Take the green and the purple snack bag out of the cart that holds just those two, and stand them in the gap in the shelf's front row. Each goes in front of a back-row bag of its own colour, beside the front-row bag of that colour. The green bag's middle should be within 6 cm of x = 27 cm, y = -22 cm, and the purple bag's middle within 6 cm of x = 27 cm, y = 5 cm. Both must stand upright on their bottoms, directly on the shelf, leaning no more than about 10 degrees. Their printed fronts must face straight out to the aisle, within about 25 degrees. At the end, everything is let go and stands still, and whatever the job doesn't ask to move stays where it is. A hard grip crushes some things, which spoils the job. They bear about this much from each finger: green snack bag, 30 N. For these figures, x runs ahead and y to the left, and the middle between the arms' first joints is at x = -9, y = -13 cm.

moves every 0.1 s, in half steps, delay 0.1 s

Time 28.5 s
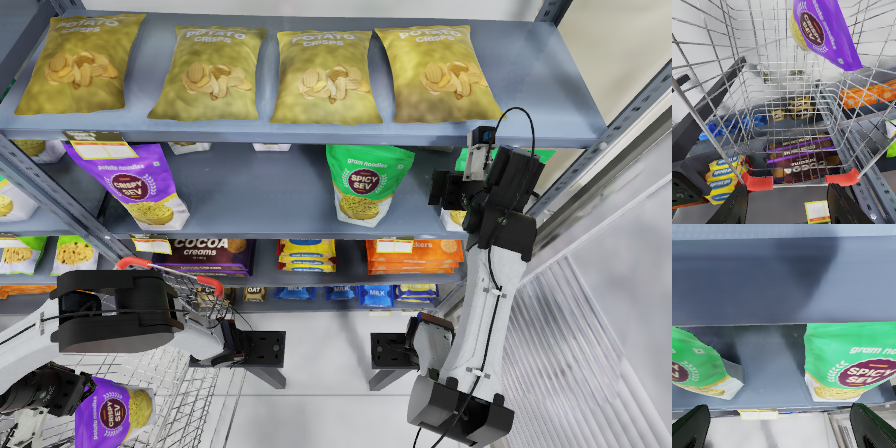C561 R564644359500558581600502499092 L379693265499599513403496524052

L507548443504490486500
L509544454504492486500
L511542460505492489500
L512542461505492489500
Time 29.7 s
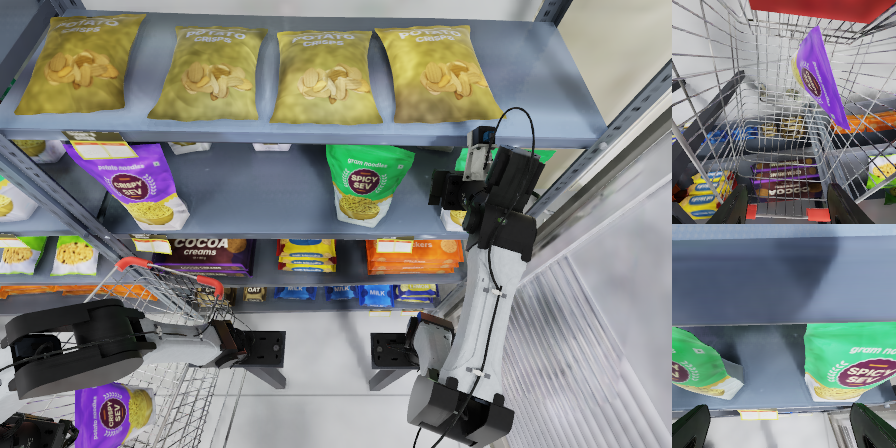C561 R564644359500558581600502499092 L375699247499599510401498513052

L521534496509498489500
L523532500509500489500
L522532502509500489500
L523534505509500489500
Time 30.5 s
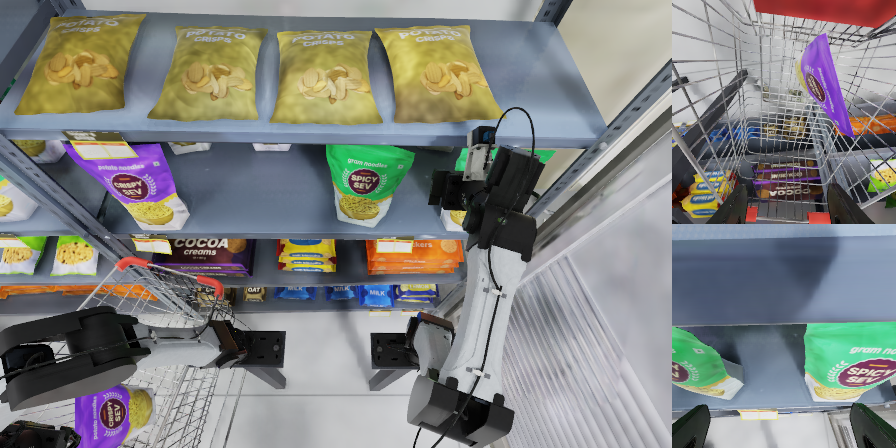C561 R564644359500558581600502499092 L376702245502599512401500512052

L513510510505500496500
L507506507
L502502504
hold
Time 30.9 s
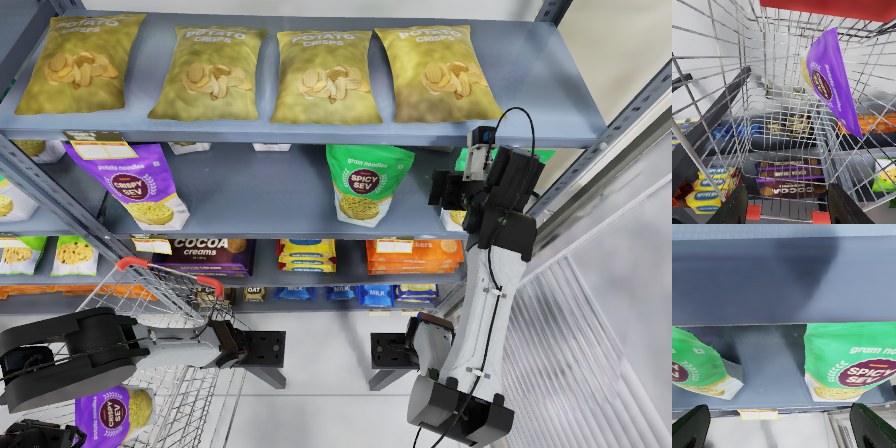C561 R564644359500558581600502499092 L377703246503599513401502512052

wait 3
L485518502501492498532
L469536505499486497532
L454554507499480497515
L441558508497474498500
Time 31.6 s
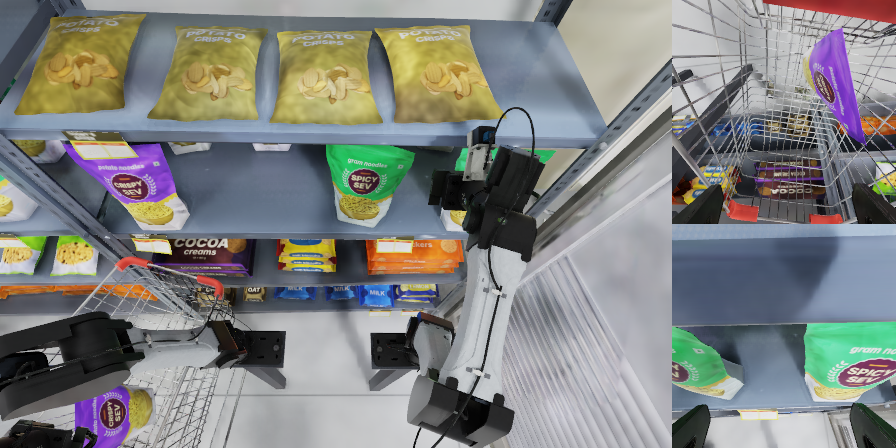C561 R564644359500558581600502499092 L375709246506599514400505508084

L440550510497474498500
L431546509496472500500
L422542504493468503500
L424536505492470505500
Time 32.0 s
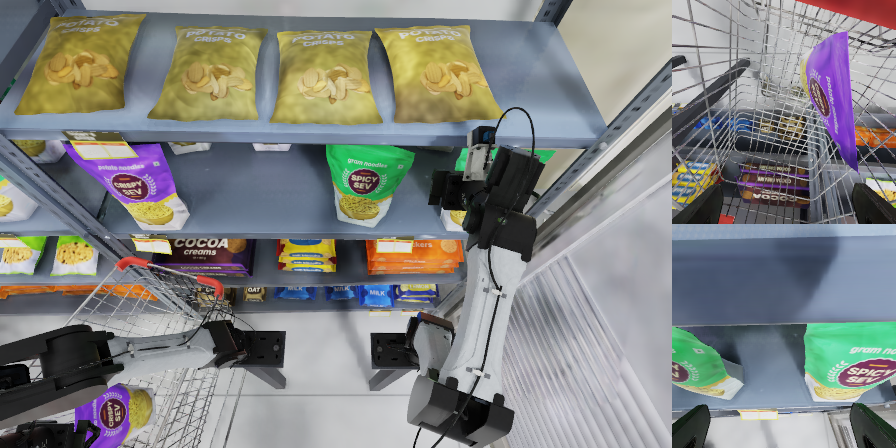C561 R564644359500558581600502499092 L368721247508598515400509496084

L428544510493468503500
L430550511493468503500
L434546512493472503500
L448552513493476503500
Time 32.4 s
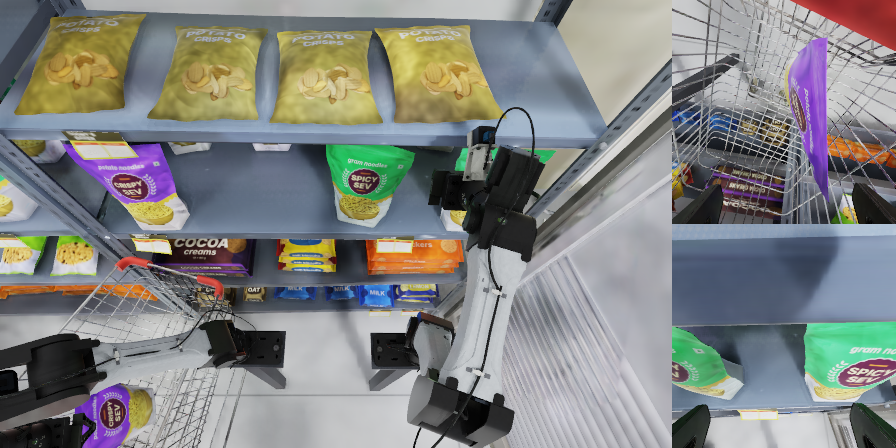C561 R564644359500558581600502499092 L361731249508599515402510483084

L453554511494482506500
L460554511495484504500
L472536511496490502500
L478528510498492503500
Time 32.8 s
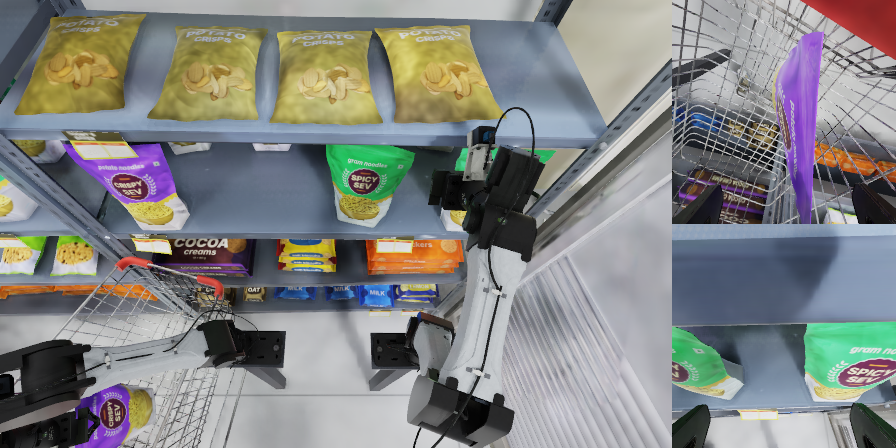C561 R564644359500558581600502499092 L358742250507599514404510476084

L476524509497494505500
L481528512
L491530515
L492524516
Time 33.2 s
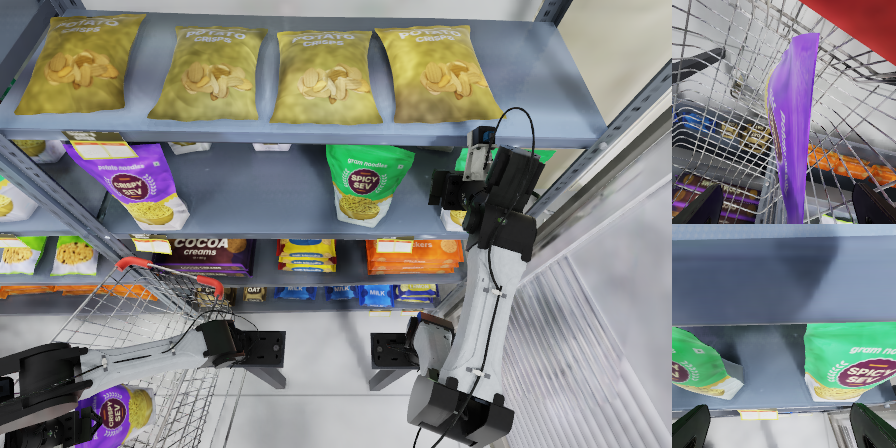C561 R564644359500558581600502499092 L357745250505599513404508474084

L492520516
L492520516
L492520516
L495520516
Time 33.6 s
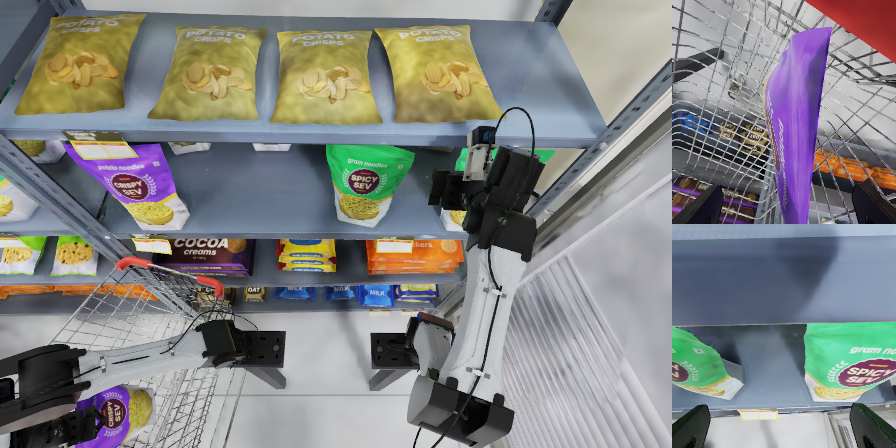C561 R564644359500558581600502499092 L357749250504599513404508474084

L493516515
L493510515
L492504514
L492502514
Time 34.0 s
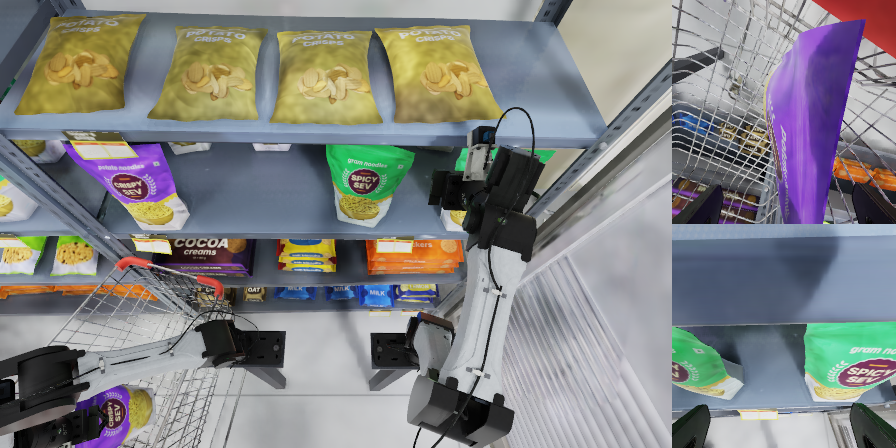C561 R564644359500558581600502499092 L357751251505599513404508474084

L490502513
L490502513
L492502509
L495502504
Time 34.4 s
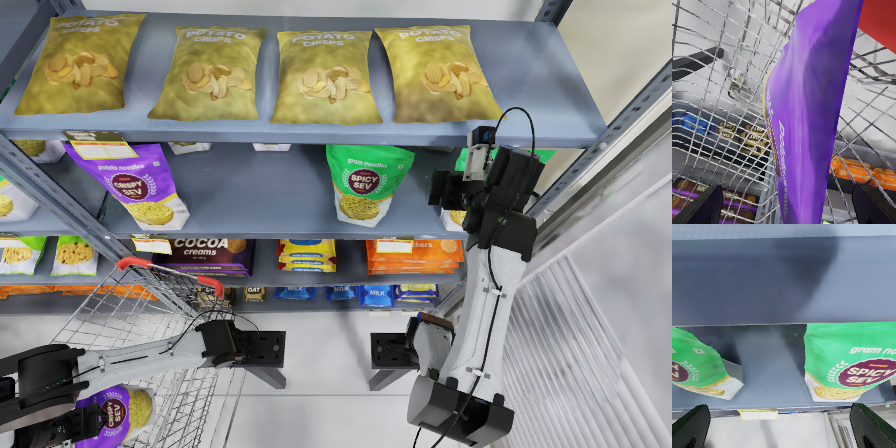C561 R564644359500558581600502499092 L356751252505599513404508474084

hold
hold
hold
hold
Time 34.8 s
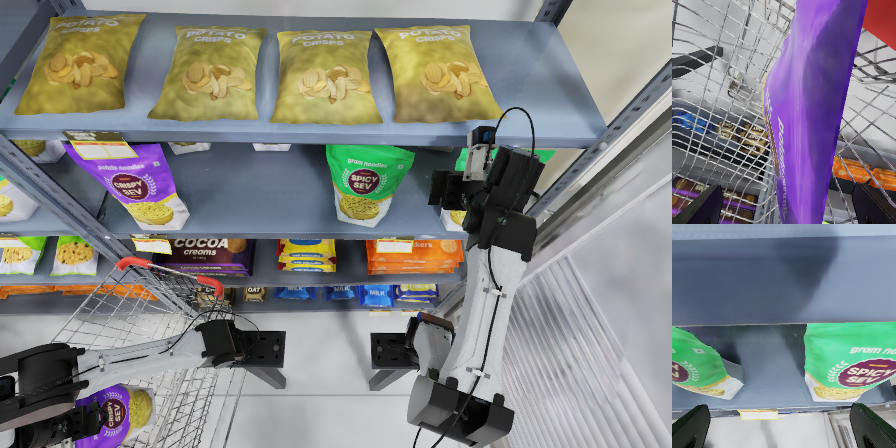C561 R564644359500558581600502499092 L356751252505599513404508473084

L494502499500500500495
L492506498500500500495
L489504498499500502492
L486496496498500503492
L484492495498500503492
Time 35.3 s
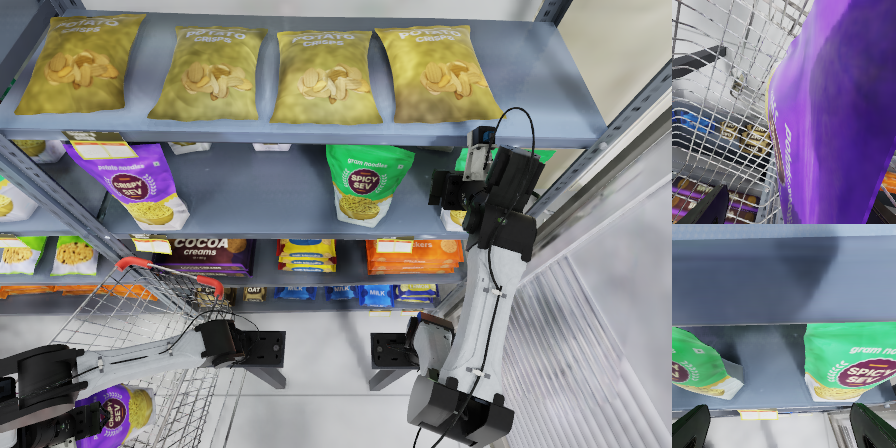C561 R564644359500558581600502499092 L357753253506599513404510473073

L484492495498500503492
L484492495498502503492
L484492495498502503492
L489492495498502503492
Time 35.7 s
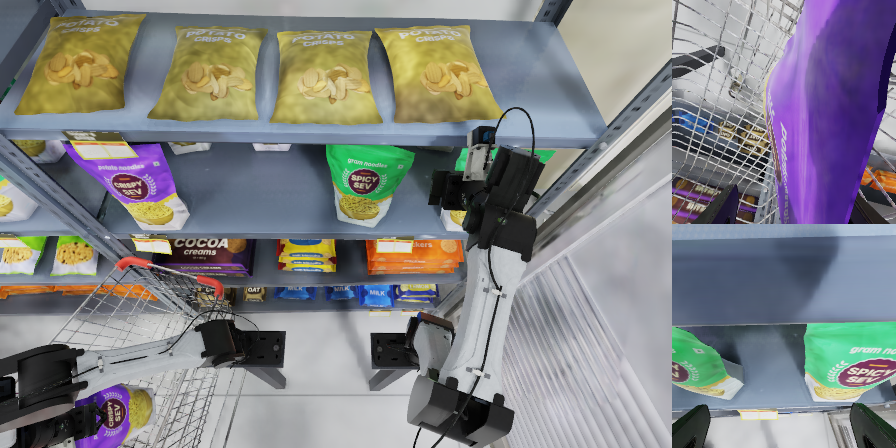C561 R564644359500558581600502499092 L356752253505599513404509473062

L493496496499500502492
L498496496500500500492
L497496498499500502492
L501500498500500500492
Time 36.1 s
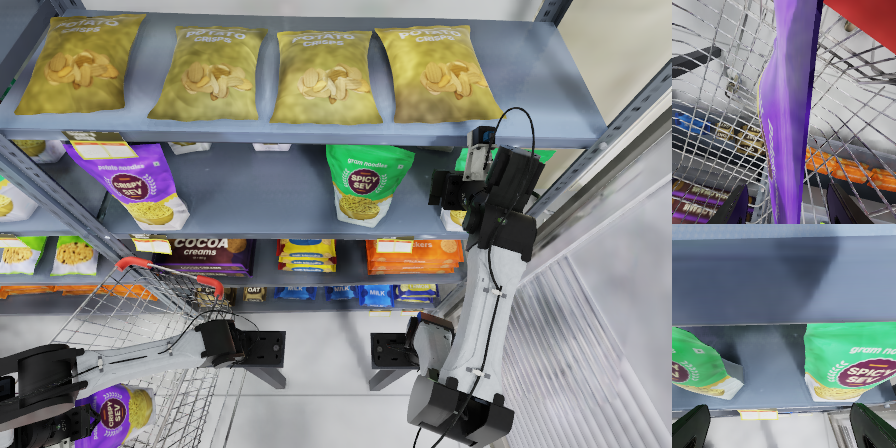C561 R564644359500558581600502499092 L354752252504599512404507473048

L503500499500500500492
L503500499500500500492
L503500499500500500492
L504500500500500500492
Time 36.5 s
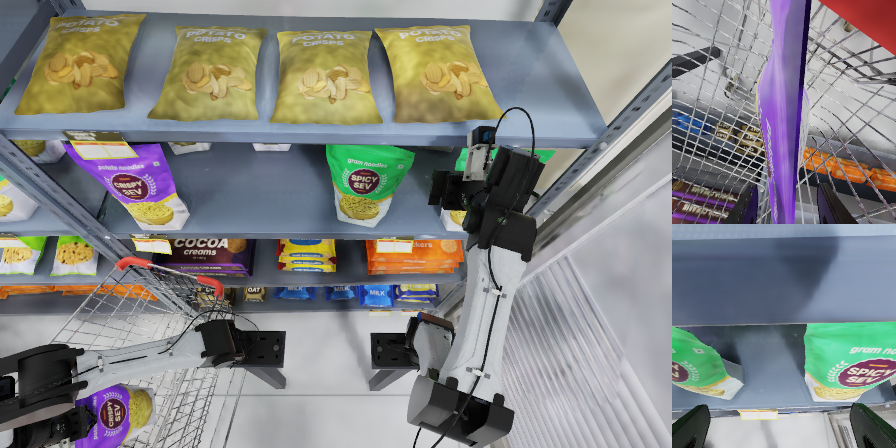C561 R564644359500558581600502499092 L354752252504599512404507473037

L504500500501500498492
L504500500501500498492
L503500499500500500492
L503500499500500500492
